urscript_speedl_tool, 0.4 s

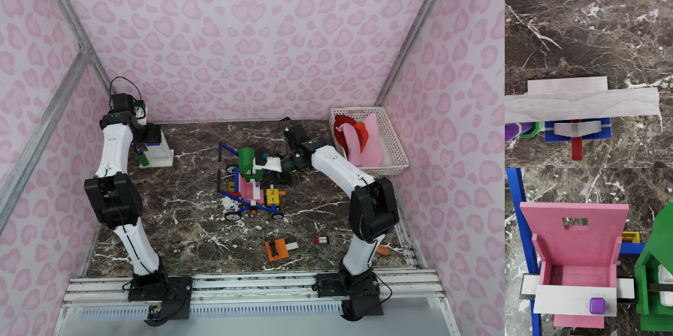R 44 817 498, -70 71 -4, -6 0 100, 28. L -387 785 661, -2 86 51, 100 -1 6, 81. Camera 986, 0 83 55, 100 0 0

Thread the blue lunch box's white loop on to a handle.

speedl(in_tool([0.000, 0.000, 0.000, 0.00, 0.00, 0.00]), a=5) # right
rq_move(180) # right
speedl(in_tool([0.001, 0.001, 0.009, -0.02, 0.00, 0.00]), a=5) # left
rq_move(39) # left
